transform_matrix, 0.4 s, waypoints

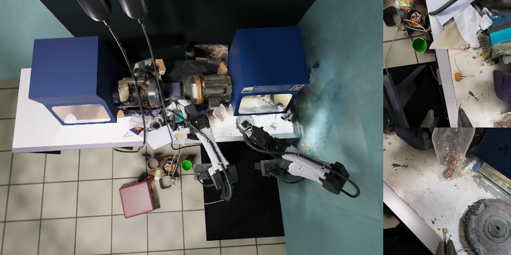R 228 36 122, 50 45 -74, 66 -75 -1, 2. L 224 328 186, -4 18 -98, 98 -17 -7, 21. Camera 74 336 1190, 18 -1 -98, -6 -100 0
right matrix: 0.562 0.659 0.500 0.228 0.485 -0.752 0.447 0.036 0.670 -0.009 -0.742 0.122; gripper: 0.002
left matrix: 0.180 0.983 -0.040 0.224 0.968 -0.170 0.184 0.328 0.174 -0.072 -0.982 0.186; gripper: 0.021

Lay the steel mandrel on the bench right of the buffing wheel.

right matrix: 0.721 0.255 0.645 0.225 0.195 -0.967 0.165 -0.136 0.665 0.007 -0.747 0.105; gripper: 0.000
left matrix: 0.173 0.983 -0.058 0.230 0.972 -0.161 0.173 0.293 0.161 -0.087 -0.983 0.124; gripper: 0.025
